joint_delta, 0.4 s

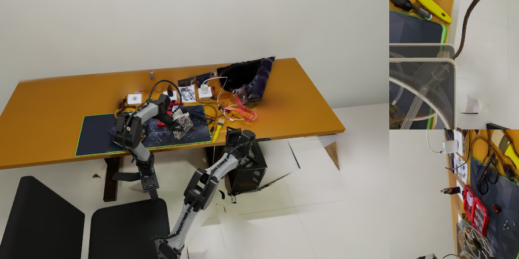R joints 32 131 111 -7 -50 73, 445 201 202, 8 95 -30, -11 -29 -95, 47. L joints 51 74 50 -51 41 43, 242 352 134, 63 -26 -73, -7 -96 28, 4. Camera 24 -494 1152, 21 62 -76, 94 -33 0

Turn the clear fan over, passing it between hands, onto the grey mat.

R549565528617435598495 L541469491551639503496
